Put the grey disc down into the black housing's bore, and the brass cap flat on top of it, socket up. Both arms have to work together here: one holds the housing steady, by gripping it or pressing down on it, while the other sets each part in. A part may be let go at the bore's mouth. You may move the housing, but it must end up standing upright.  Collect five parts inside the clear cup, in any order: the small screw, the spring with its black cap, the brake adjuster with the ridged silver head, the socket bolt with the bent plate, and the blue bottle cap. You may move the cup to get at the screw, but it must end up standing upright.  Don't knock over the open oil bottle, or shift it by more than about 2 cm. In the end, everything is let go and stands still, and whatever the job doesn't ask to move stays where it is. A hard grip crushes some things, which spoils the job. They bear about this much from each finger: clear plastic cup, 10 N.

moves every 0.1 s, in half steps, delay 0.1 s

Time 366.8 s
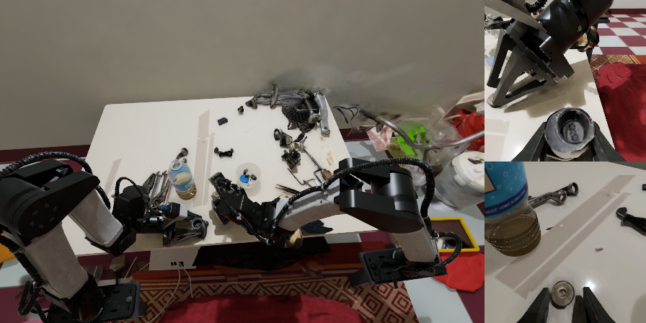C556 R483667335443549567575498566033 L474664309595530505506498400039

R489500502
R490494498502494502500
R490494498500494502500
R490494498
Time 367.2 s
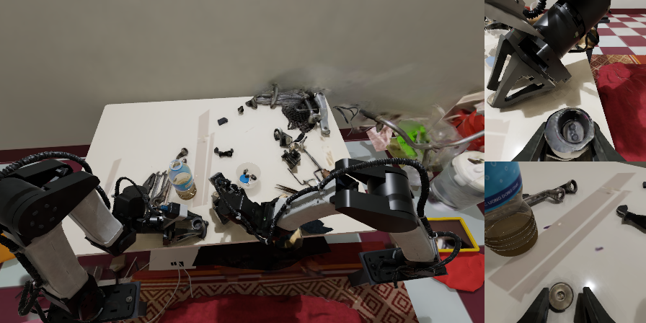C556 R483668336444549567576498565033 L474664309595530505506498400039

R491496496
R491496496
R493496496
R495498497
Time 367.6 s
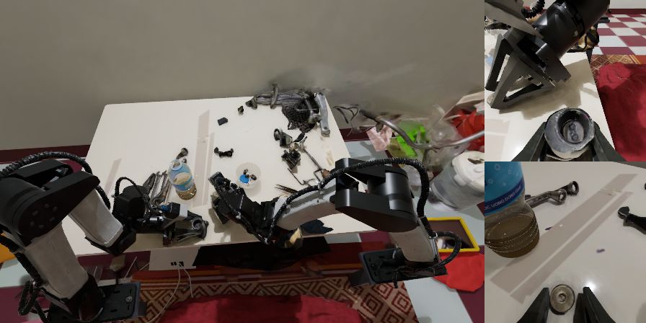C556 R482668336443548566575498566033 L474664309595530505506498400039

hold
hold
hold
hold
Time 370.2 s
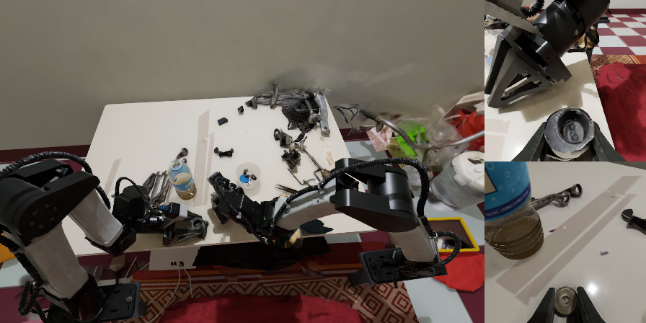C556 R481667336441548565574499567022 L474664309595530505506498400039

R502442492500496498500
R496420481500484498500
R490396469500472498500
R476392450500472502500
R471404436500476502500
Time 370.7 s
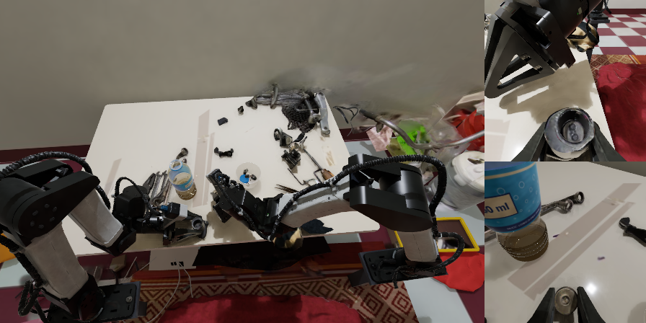C556 R481660334439548563571498571022 L474664309595530505506498400039

R477438446498484498500
R479458455498486498500
R480456467500490502500
R480450479501492506500
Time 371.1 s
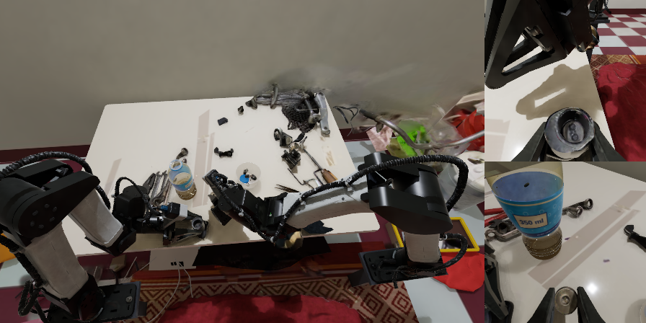C556 R481657330437550559567497574022 L474664309595530505506498400039

R479448481501492506500
R478448481500492508500
R479450481500492508500
R483460484500494508500
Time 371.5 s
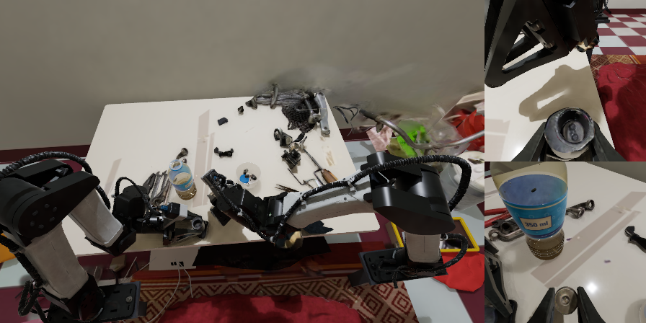C556 R480655329437551559567497574022 L474664309595530505506498400039

R491480492
hold
R502510500
R502508502
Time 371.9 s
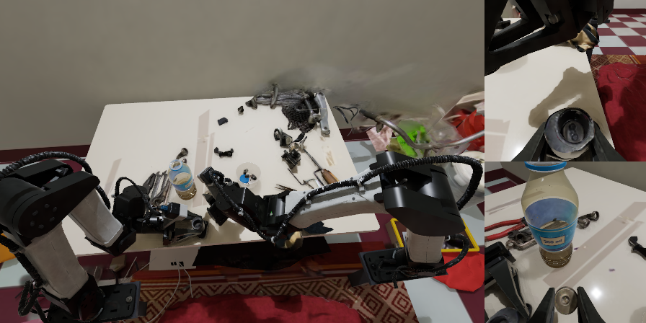C556 R478649327433548557565499576022 L474664309595530505506498400039

R502508502
R502506502
R502506502
R502506502
R502506502
R502506502
R502506502
R502506502
R502506502
R502506502
R502506502
R502506500
R502506500
R489504473500494500500
R479502446500488500500
R477502444500488500500
R473506433500482500500
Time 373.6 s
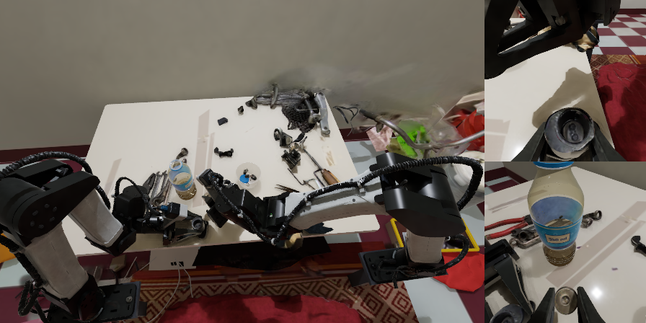C556 R477649324432548556563499578022 L474664309595530505506498400039

R474512439500480500500
R479512455500482500500
R479516457502482500500
R481518457502484500500
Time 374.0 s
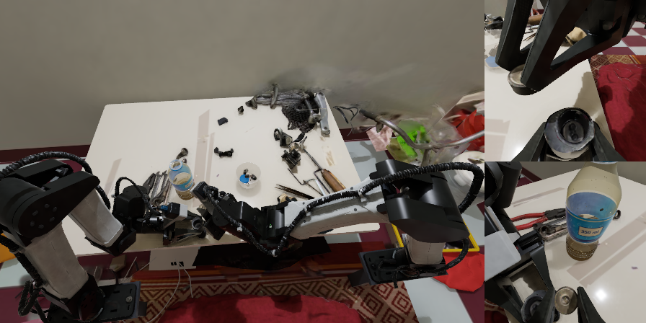C556 R474650317428548550557499582022 L474664309595530505506498400039

R481520457500484500500
R484520462500486500500
R488520471500490500500
R489524477500494500500
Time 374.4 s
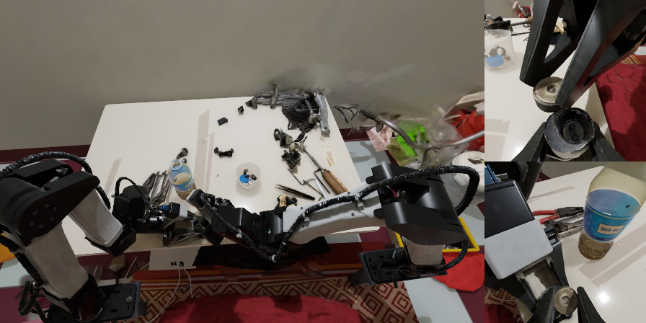C556 R472651312425548546551499586022 L474664309595530505506498400039

R491526478
R491528478
R488526479
R489520483
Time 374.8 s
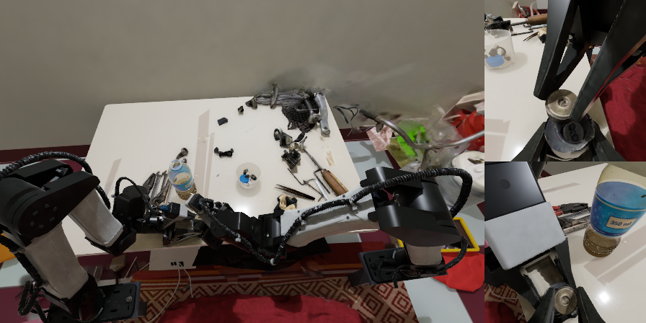C556 R472654311425549545550498587022 L474664309595530505506498400039

R493514486
R492506488
R492502490
R494504489
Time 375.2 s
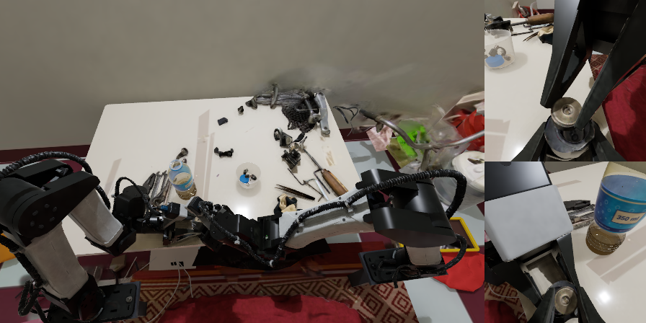C556 R471655310425549544550498587022 L474664309595530505506498400039

R494504489
R494504491
R497506495
hold
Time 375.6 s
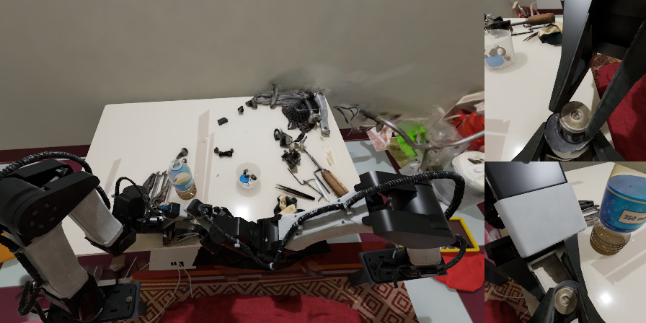C556 R471655309424548543549498587022 L474664309595530505506498400039

R499498504
R499496504
R499496504
R499496504
R499496504
R499496504
R500496502
R500498502
R500498502
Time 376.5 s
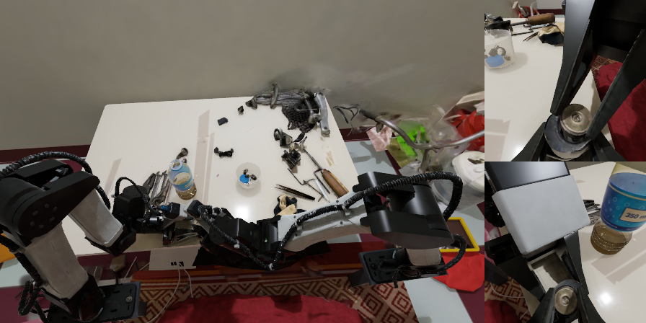C556 R470656308424548543549498587022 L474664309595530505506498400039

hold
R500500502
R500504502
R500506502
R500510502
R500508502
R500506502
R500504502
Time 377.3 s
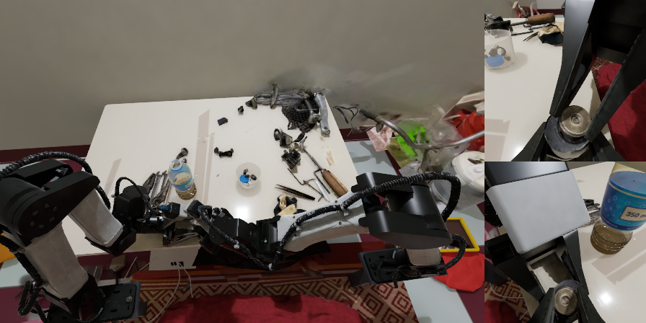C556 R470657308424548544549498587022 L474664309595530505506498400039

hold
hold
hold
hold
hold
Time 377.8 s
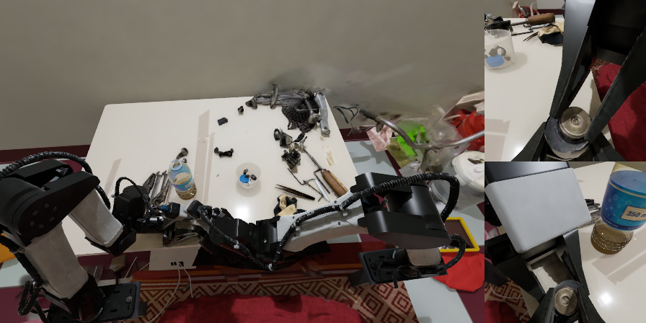C556 R470657309424548544549499587022 L474664309595530505506498400039

hold
R502504500
R502506500
R502506500
R502506500
R502506498
R502504498
R502504498
R502504498
R502504498
R502504498
R502504500
R502504498
R502504498
R502504498
R502504500
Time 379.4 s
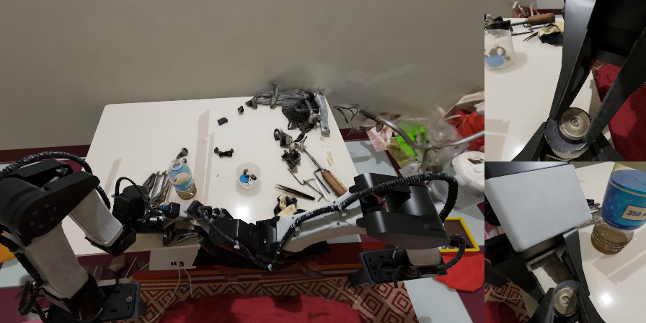C556 R470657309424548544549499587022 L474664309595530505506498400039

R502504498
R502504498
R502504498
R502504500
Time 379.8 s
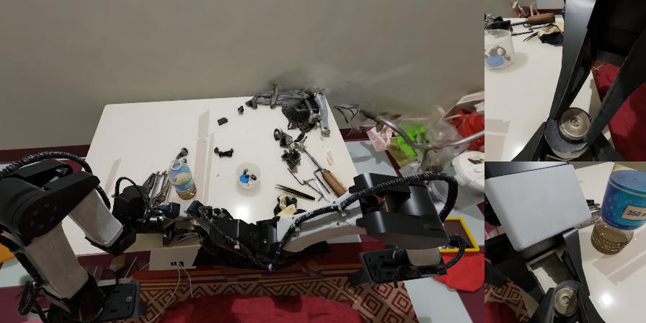C556 R470657309424547544549499587022 L474664309595530505506498400039

R502504498
R502504498
R502504498
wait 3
R500502500498500498514
R500502500500500498512
R500502500500500498507
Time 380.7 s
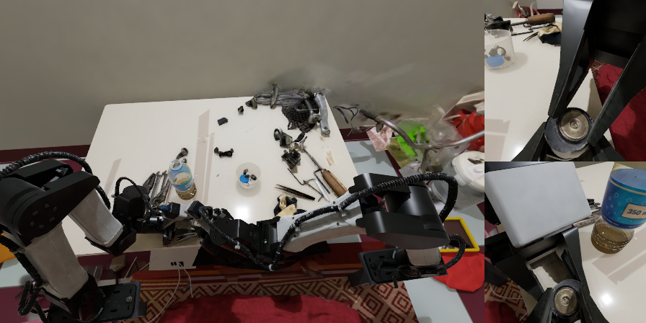C556 R470657309424547544550499587030 L474664309595530505506498400039

hold
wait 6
R506472499
R511442498
R513442499
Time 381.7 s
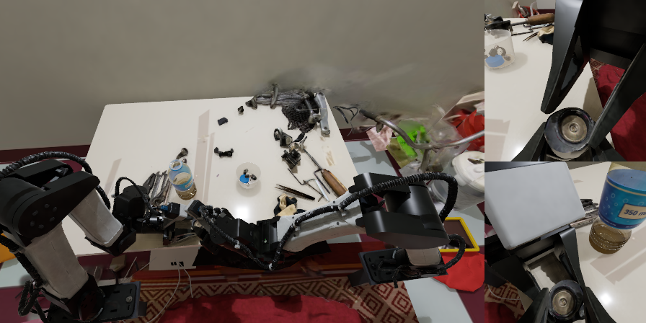C556 R471657309424548545550498587034 L474664309595530505506499400039

R525426497 L500500500500500500525
R533410497501500506500 L500500500500500500525
R544406495500500510500 L500498502502500500515
R553416493502502511500 L500496502
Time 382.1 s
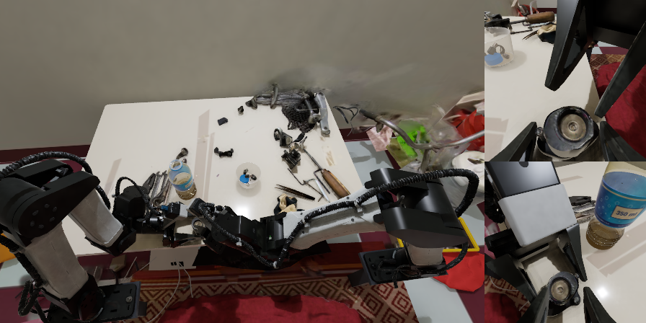C556 R474653308426552543549497587034 L474665308595530505506497400063

R548436494500502508500 L489480502
R544452493501502506500 L477462501
R534458495501502506500 L469442502507500497500
R526458495500502508500 L467440493505504497500
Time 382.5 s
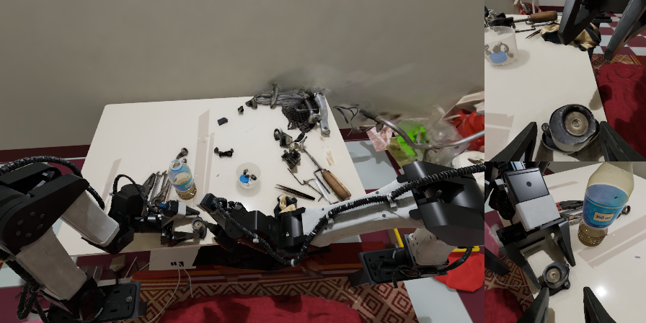C556 R481648308426552543549497587034 L472662310595531507509498400063

R517456496502502511500 L472454480498508498500
R513458495502502511500 L479468475494510499500
R511458494502502511500 L484470478494510499500
R509456496502502511500 L489468485498510498500
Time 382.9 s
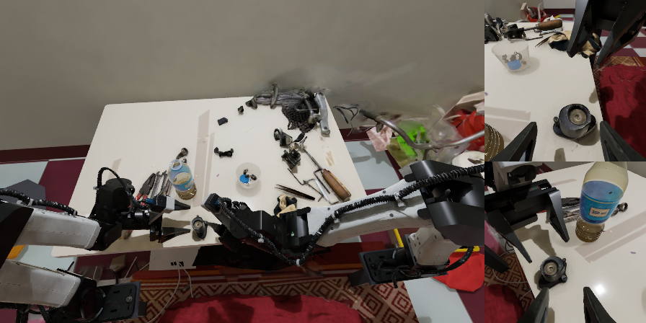C556 R483648308426552543549497587034 L468655310595531510510499401063

R509456496502502511500 L492466490503510495500
R509456496502502511500 L494468491503508495500
R509458494502502511500 L495468493503508495500
R507462497502502511500 L495462495506508493500
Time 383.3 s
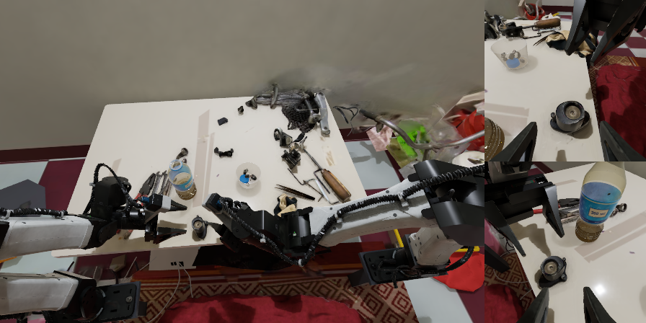C556 R484646307426552543548497588034 L466653309594533508510496401063

R504474501500502508500 L496460499508508491500
R503490505 L498466498508508491500
R501498504 L501472496508508493500
R499496506 L503474497508508493500
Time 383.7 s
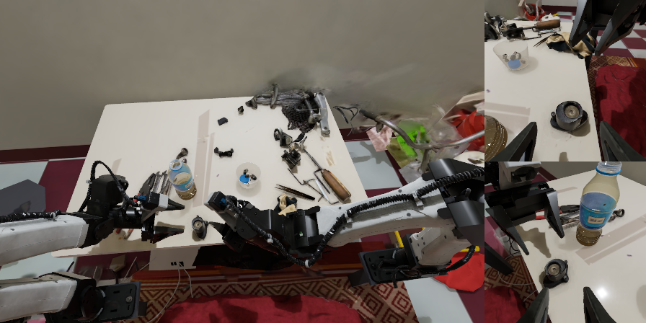C556 R485642306424549542548499588034 L465651308594533508510495401063

R497494503 L504472501510508492500
R497494503 L503472503510506492500
R497496503 L503472503510506492500
R498498502 L503476503510506492500
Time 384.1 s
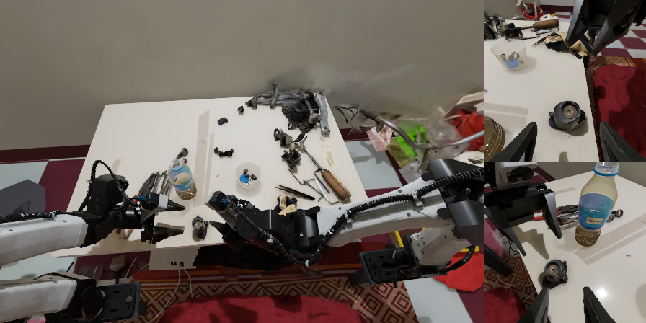C556 R485642307424549543549499587034 L465651308594533506509495400063

L502484500507504495500
L500494498
hold
hold
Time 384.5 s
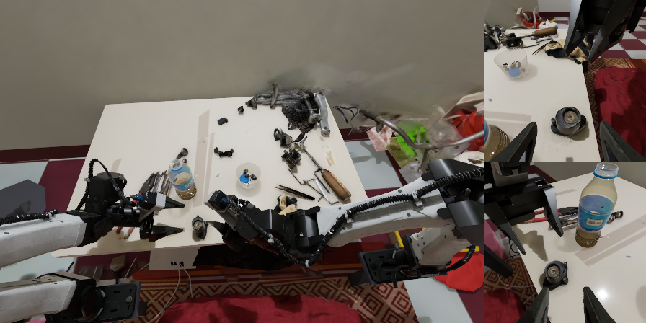C556 R484642307424548543549499587034 L465648308595530506506499400063

hold
hold
hold
hold
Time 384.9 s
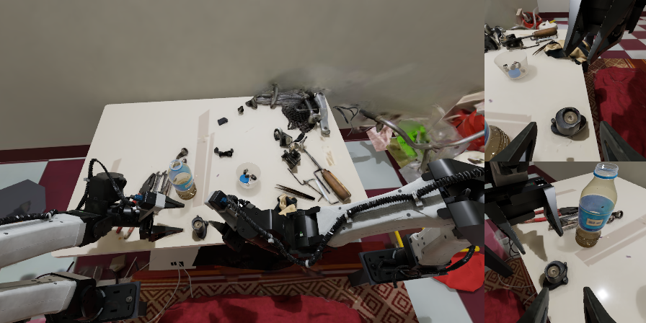C556 R484642307424548543549499587034 L465648308595530505506499400063

hold
hold
hold
hold
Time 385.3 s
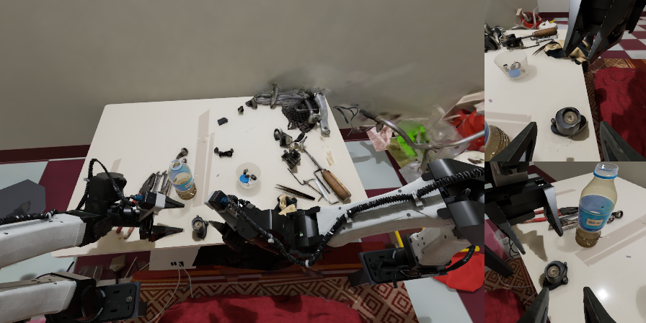C556 R484642307424548543549499587034 L465648308595530505506499400063

hold
hold
hold
hold
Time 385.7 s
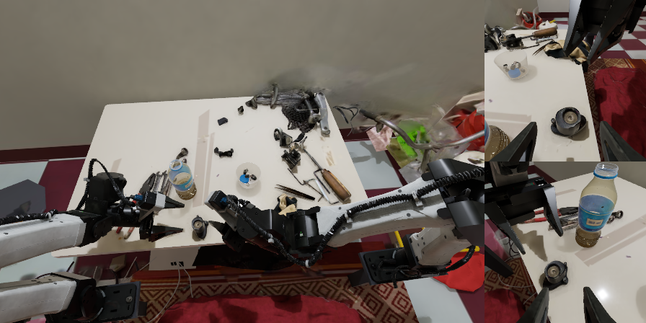C556 R484642307424548543549499587034 L465648308595530505506499400063

done
